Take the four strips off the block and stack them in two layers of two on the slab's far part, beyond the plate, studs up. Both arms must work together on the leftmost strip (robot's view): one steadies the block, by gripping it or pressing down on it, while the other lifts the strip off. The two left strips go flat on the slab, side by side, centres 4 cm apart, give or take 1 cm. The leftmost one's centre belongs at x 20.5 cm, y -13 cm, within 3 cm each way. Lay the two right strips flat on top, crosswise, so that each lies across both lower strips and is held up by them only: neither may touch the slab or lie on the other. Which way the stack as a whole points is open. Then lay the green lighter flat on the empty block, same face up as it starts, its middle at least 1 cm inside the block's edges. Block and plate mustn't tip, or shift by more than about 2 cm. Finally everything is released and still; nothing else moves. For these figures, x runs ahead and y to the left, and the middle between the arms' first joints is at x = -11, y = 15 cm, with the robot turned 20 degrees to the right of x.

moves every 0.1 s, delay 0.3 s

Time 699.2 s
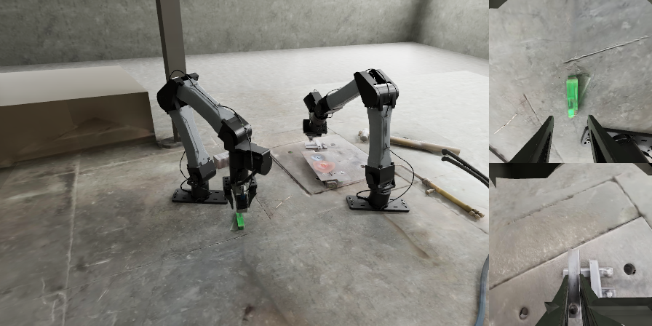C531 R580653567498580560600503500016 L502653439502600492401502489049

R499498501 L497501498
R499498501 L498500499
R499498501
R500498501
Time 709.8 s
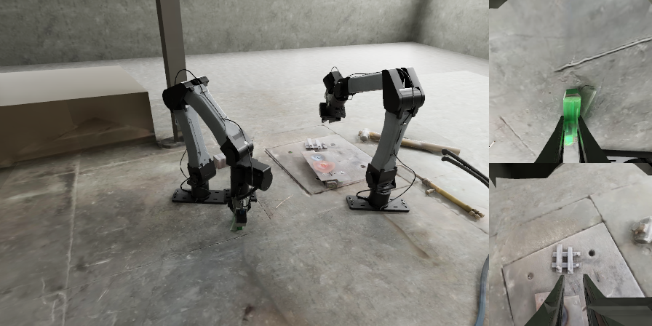C531 R593631557496580559600503502029 L501664437499600493400498492019

L510422497497497496500
L520414494494495491500
L527438512495484493500
L535462529497473494500
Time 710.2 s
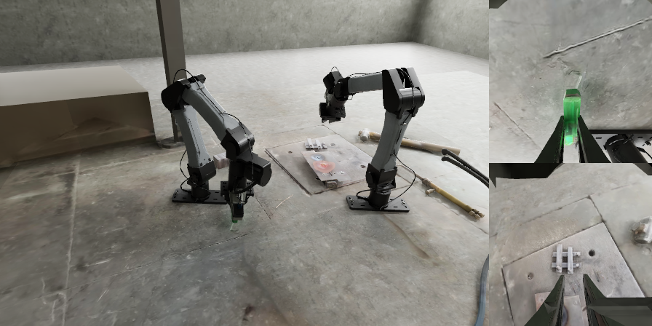C531 R593631557496580559600503502029 L498656440493600497401493491019

L537481541498466496500
L536488544499465498500
L530492548500465499500
L525493552500465498500
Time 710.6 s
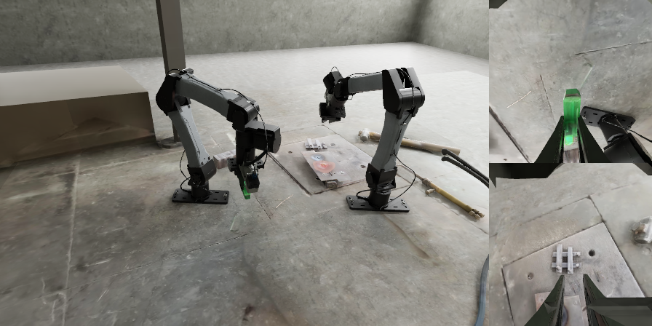C531 R593631557496580559600503502029 L507638445500600493404498472019

L519492556500465497500
L518491558500464497500
L513491560501464497500
L510492561501464497500
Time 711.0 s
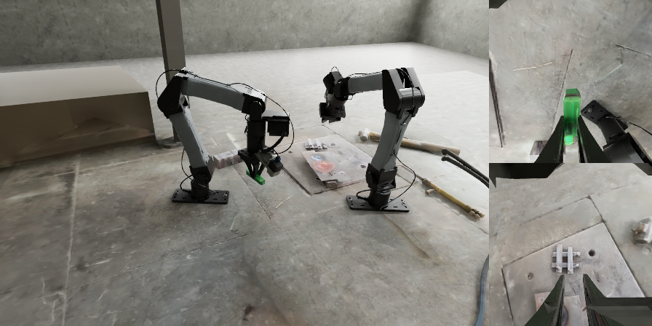C531 R593631557496580559600503502029 L514638462501600493423496436019

L499492563501464497500
L492492564502464497500
L485492564502464497500
L484492565503465497500
